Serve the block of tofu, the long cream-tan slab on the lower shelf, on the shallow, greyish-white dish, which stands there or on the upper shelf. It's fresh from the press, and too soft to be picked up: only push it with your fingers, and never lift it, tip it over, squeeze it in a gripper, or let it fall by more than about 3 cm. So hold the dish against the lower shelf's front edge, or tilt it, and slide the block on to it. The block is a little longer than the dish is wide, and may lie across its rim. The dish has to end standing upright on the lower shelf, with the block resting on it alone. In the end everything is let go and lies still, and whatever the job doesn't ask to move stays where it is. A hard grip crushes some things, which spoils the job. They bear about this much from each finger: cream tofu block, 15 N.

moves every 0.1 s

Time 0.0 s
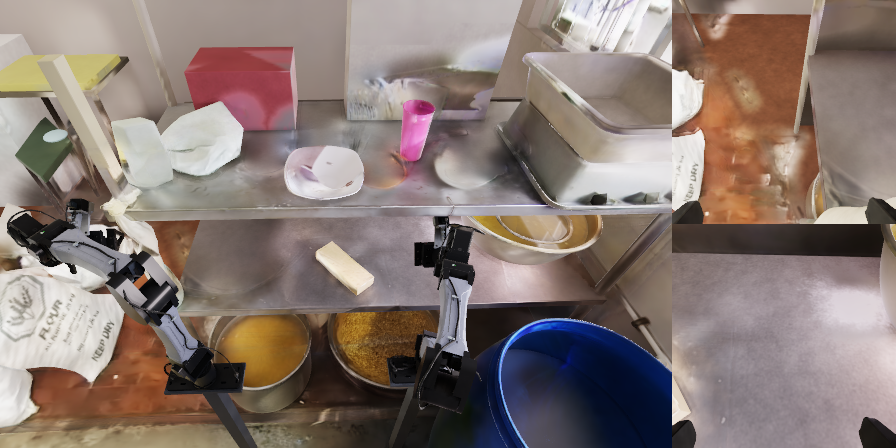C545 R572699434497555583600498504092 L337680426499555583600498503092

R493504504499503500500 L495504490500499502500
R485507508498505500500 L490508480499499503500
R477512512498508501500 L488512469499498505500
R479513516499513501500 L487513460499498507500
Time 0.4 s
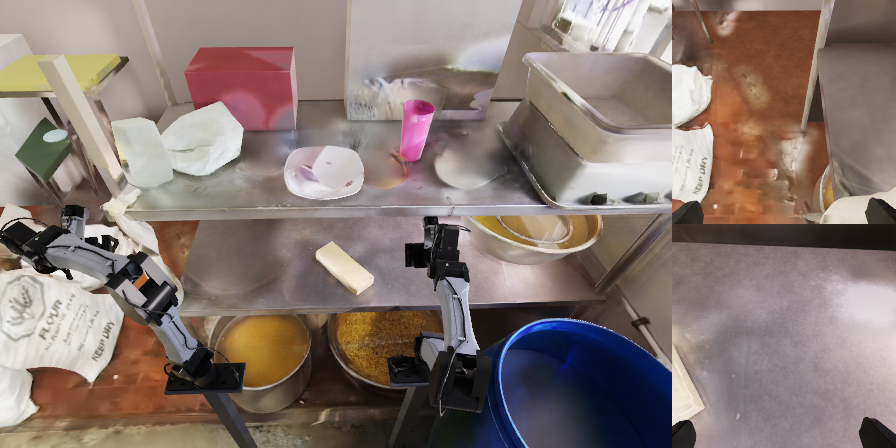C545 R564702436496559581600498507092 L333684420494556582600501506092

R483512519500518501500 L492515458499499507500
R494504516502518501500 L500506470501502506500
R495502516504519501500 L509503471501503506500
R491502516504519501500 L517502468502503507500
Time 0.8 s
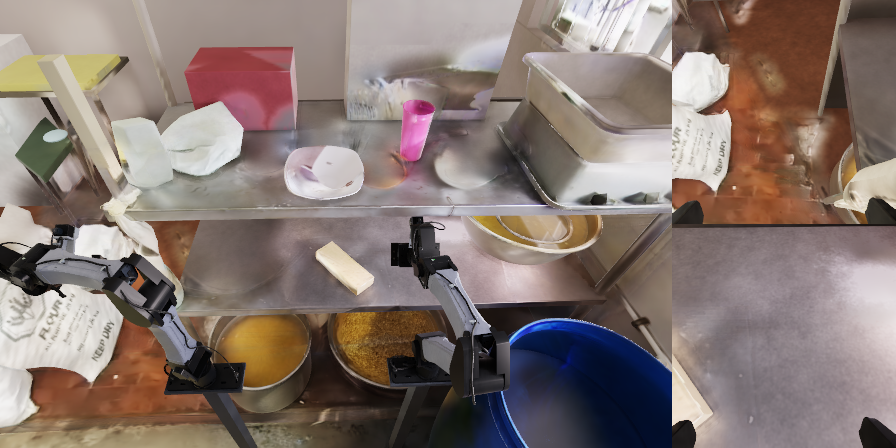C545 R557708439504563577600497497092 L328690409488558580599508509092

R482504517505518501500 L520505461502502507500
R488501514505515501500 L520500471502502505500
R490500515506517501500 L526499476502504506500
R487496515508518501500 L533501477502504505500
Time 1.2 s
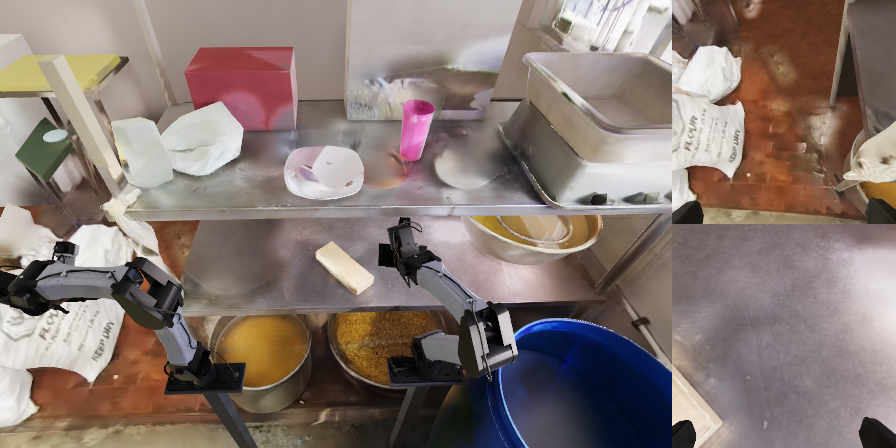C545 R551713441511565575599495489092 L330693399483559579598515510092

R477498517508517501500 L539505470502503505500
R484493516508515502500 L532500477502502504500
R486489517510516503500 L536500483502503504500
R483490517511517503500 L541503486501503504500
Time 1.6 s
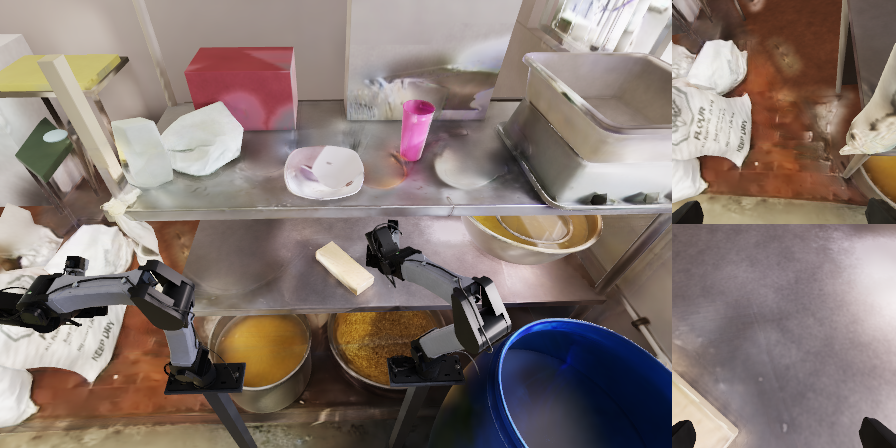C545 R543718443520565573598493479092 L338696389478560577597522510092

R474496517510516502500 L548506482501502504500
R481496514509514502500 L540501487502502503500
R483496513509514502500 L542502493501503503500
R482496513510515502500 L547505496500504502500
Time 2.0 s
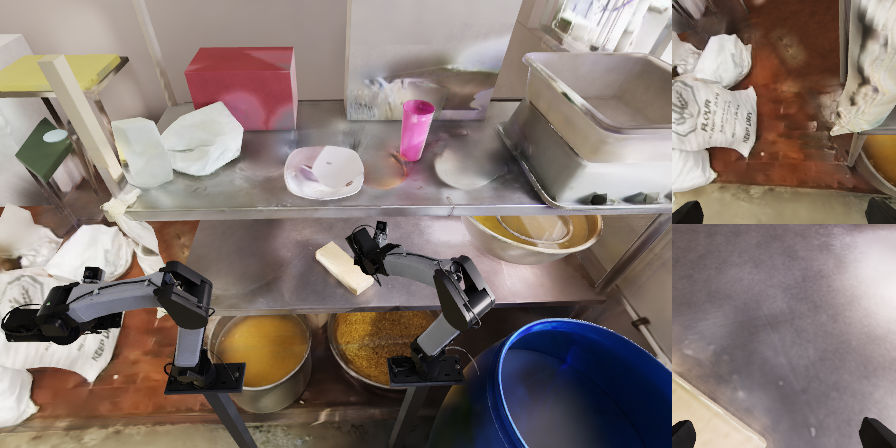C545 R535721445527564572595494470092 L347699383474561575595529510092

R474501514509515500500 L554508496499503502500
R482501510508513499500 L545503498
R485503508507513498500 L546504504498503501500
R486503507508514498500 L548506508496503499500
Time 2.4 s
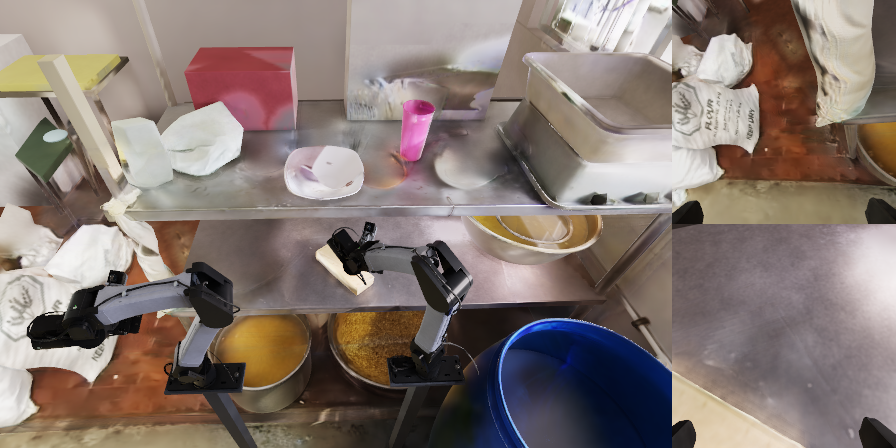C545 R528725448532561572593496462092 L357700381471561573593535508092

R479508508507514497500 L555509510494503499500
R486506504506512496500 L545507508495502498500
R488507504506512495500 L546507510495504495500
R488507505507513495500 L547507512493505493500
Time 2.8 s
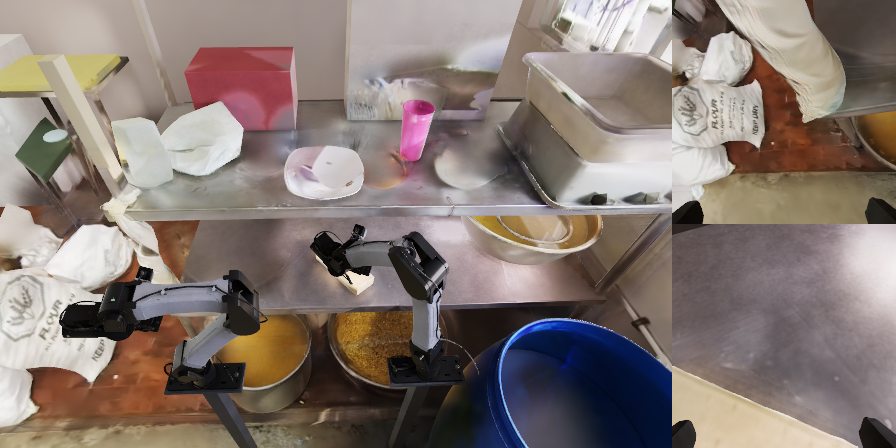C545 R518729451539558571588499453092 L370701384468565569590544500092

R481510507508513494500 L553507515491506492500
R487509503506510494500 L543507510493503491500
R487509505507511492500 L541502506492503491500
R485508510508514492500 L537500504491503489500
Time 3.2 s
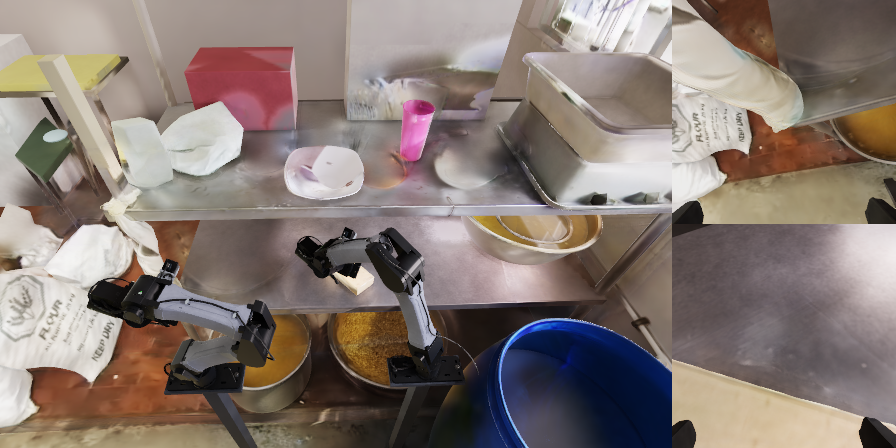C545 R510734454546555570583501444092 L383701390479571567590541485092

R483508513508513491500 L535496505491506491500
R496507518504514492500 L531485504493506495500
R510500524501514493500 L526479503495505497500
R514493526501513494500 L521481502496504498500
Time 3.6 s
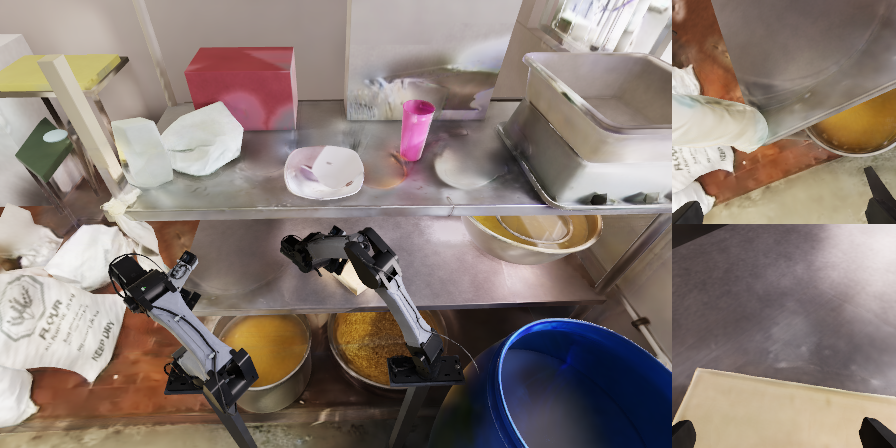C545 R502738462553553566575506435092 L395697394494575566586537466092

R523495526496512497500 L523479503497507499492
R528500522490510499500 L523477504497509499492
R523504513489507498500 L517480503498507500495
R519508508486505500500 L518478502500507501500
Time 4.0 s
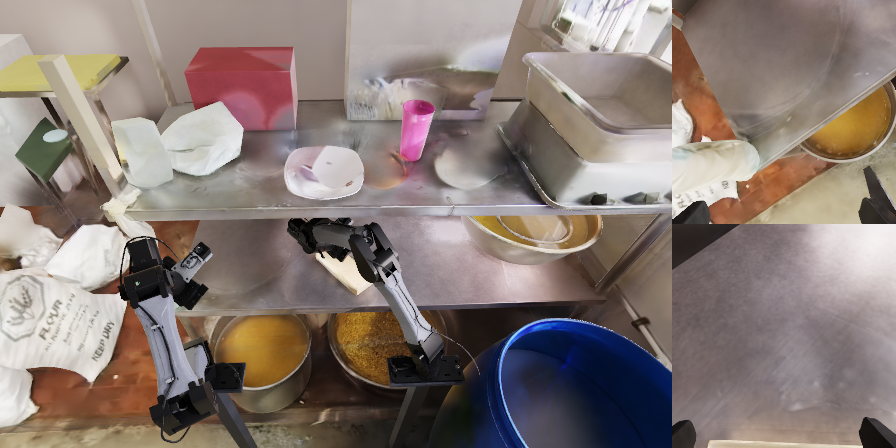C545 R507735471556557560567510427092 L402691397505575566579537451085

R516513504483503502500 L520477502501508502500
R513514500484501500500 L518478501501508502500
R512514498483500502500 L517475501503508502492
R514515498482500503500 L517474501504507503492
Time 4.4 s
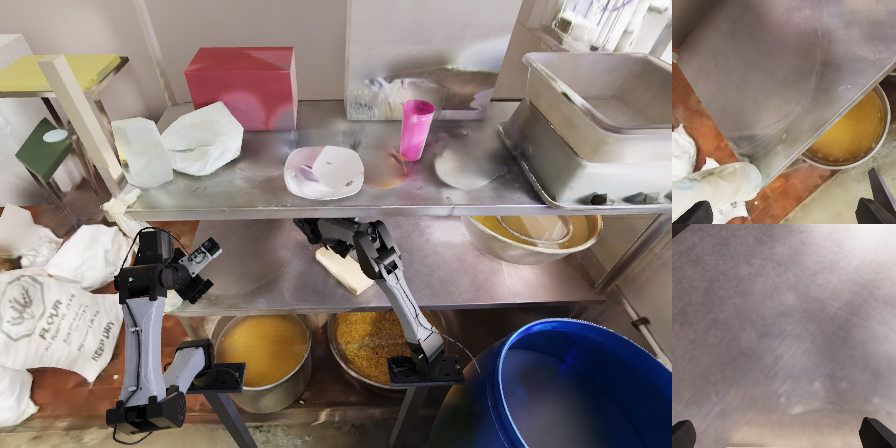C545 R510736474552568551564508424092 L410684398514574566569540440079

R512513498484500502500 L517477500503508503500
R512513498484499503500 L518474499505509503500
R511515496482499504500 L515472499506507503500
R510515494483498503500 L514476498506506503500
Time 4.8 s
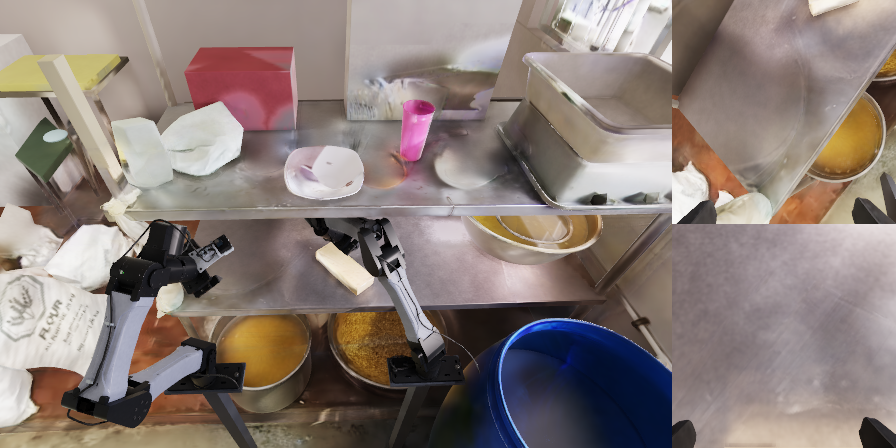C545 R511738476545578544563506423092 L420676398526571566555545429077

R510514494483498505500 L516474496507507503493
R511515492482498506500 L515472496508507504492
R509512492484498504500 L509475497507505503496
R508509492484498506500 L508473498509505503500
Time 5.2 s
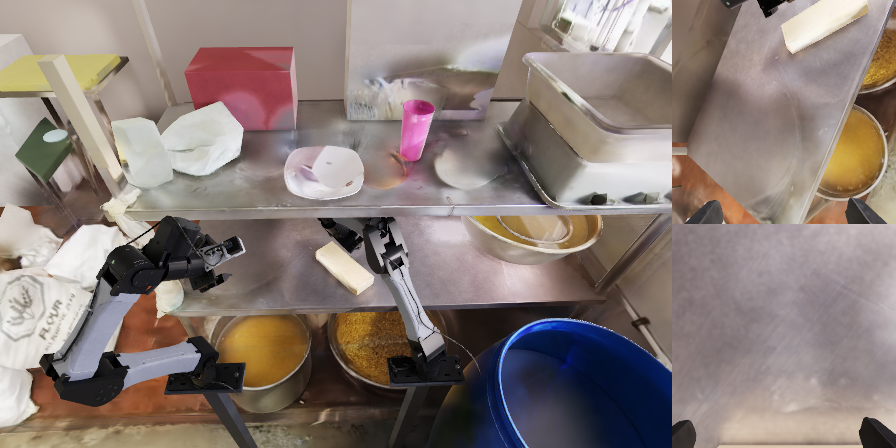C545 R513739476536586535563505423092 L428669396536567565541551424070

R508510491483498507500 L508471497511506503500
R507511490484498505500 L507475496509506502500
R508511489484498506500 L507471500511505502492
R507513487482497507500 L506468504512504504492
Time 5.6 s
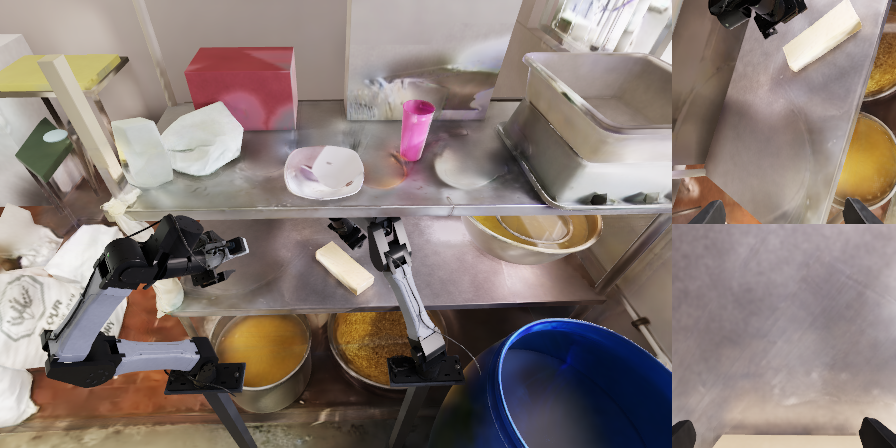C545 R514739477527592527564504423092 L434662394543563565530558425065

R506513486484497505500 L507470503511505503495
R507511486484497506500 L509468507512506504495
R507511485484497506500 L509467510513506506495
R506510486484497506500 L512463510514508506500
